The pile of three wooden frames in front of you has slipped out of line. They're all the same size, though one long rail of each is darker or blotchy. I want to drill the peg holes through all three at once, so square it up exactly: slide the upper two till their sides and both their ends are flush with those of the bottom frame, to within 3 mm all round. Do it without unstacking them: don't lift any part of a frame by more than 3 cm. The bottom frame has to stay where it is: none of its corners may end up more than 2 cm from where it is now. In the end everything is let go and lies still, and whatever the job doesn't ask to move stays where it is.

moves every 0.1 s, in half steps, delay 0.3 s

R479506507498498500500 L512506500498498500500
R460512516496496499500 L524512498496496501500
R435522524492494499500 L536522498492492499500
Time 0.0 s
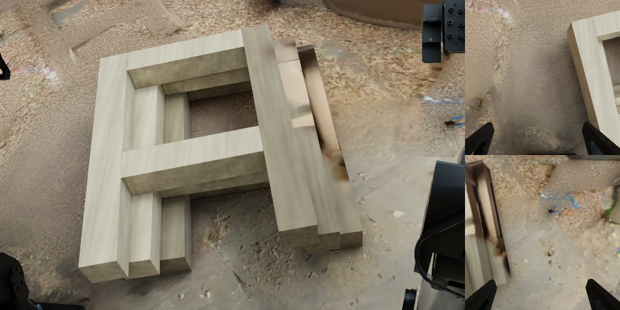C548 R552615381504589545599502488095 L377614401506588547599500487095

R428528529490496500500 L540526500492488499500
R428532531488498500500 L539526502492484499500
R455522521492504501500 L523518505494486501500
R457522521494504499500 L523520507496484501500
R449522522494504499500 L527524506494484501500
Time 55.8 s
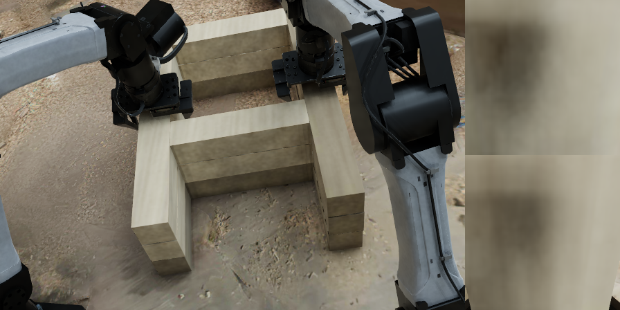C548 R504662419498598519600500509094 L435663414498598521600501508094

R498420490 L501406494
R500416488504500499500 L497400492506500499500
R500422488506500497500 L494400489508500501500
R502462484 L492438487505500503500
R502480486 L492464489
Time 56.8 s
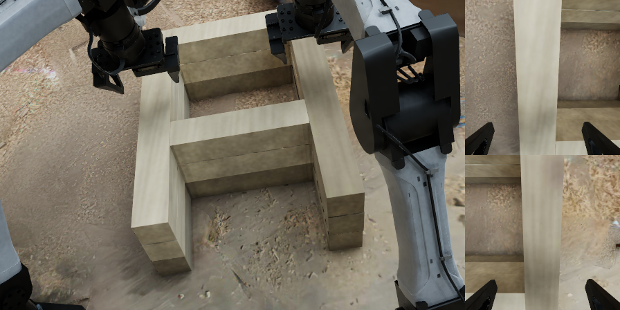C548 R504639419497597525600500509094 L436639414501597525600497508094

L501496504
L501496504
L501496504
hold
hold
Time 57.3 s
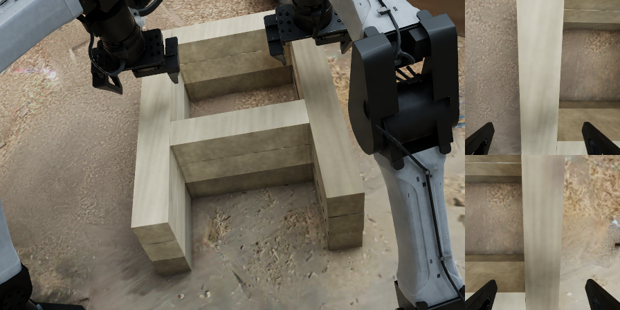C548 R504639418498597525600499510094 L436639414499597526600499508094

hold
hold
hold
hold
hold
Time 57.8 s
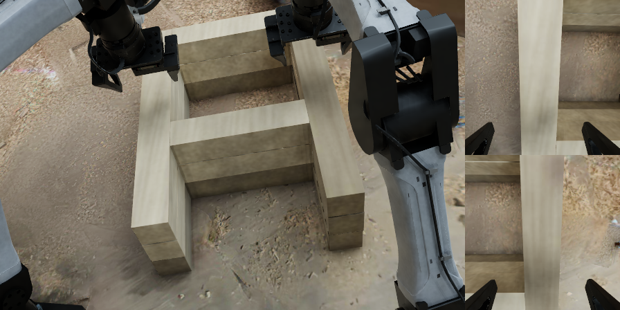C548 R504639418499597524600499509094 L436638414499596527600499508094

hold
hold
hold
hold
hold
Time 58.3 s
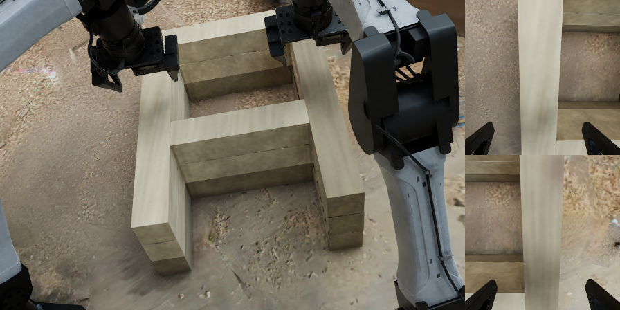C548 R504639418499597524600499509094 L436638414499596526600499508094

hold
hold
hold
hold
hold
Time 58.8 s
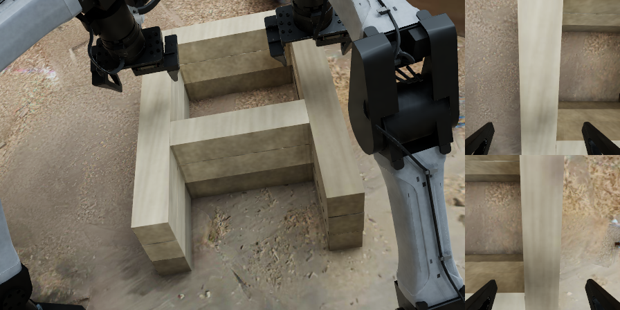C548 R504639418499597524600499509094 L436638414499596527600499508094

hold
hold
hold
hold
hold
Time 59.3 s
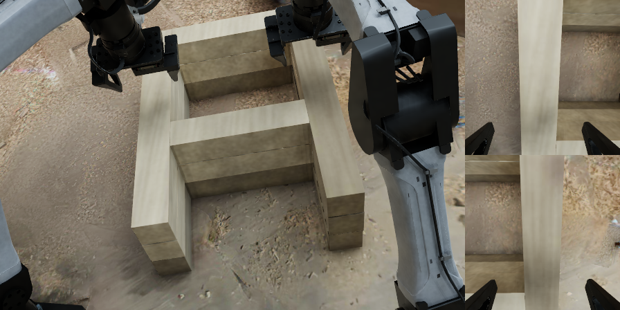C548 R504639418499597524600499509094 L436638414499596527600499508094

done
